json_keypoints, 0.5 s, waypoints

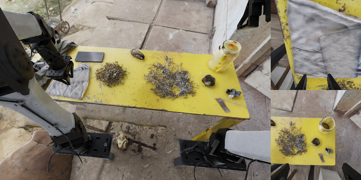R 275 -273 310, 48 1 -88, -1 -100 -2, 95. L 245 342 58, -5 -4 -100, 100 1 -5, 38. Camera -75 13 542, 51 7 -86, 8 -100 -3
{"right": {"points": [216.7, -274.2, 414.7, 275.2, -215.8, 310.6, 273.9, -330.4, 308.6]}, "left": {"points": [251.0, 346.1, 177.5, 273.4, 341.7, 56.2, 216.0, 341.4, 59.3]}}

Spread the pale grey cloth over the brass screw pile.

{"left": {"points": [212.5, 353.0, 169.1, 240.0, 349.8, 48.9, 183.5, 352.3, 49.3]}}
